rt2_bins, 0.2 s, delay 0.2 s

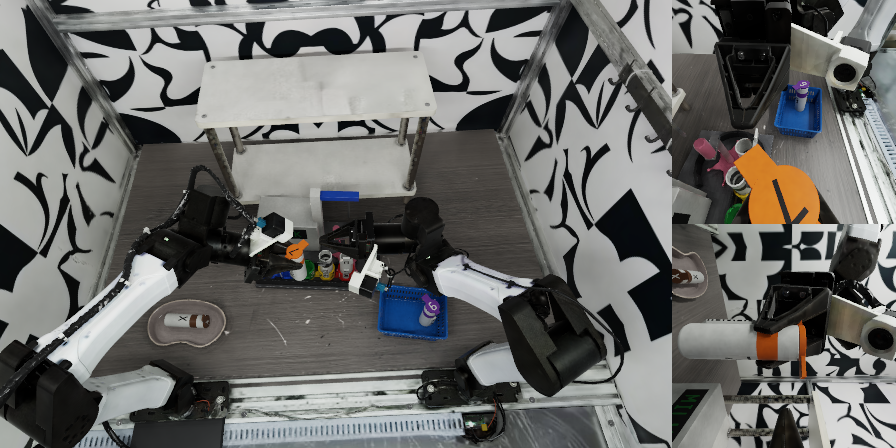R 235 -18 263, 3 100 -1, 1 1 100, 0. L 207 42 249, 0 -90 -43, -100 0 1, 30. Camera -144 -34 933, 53 -1 -85, -5 -100 -2

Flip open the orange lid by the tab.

0 123 142 127 131 130 129 255 128 128 128 128 128 128 206
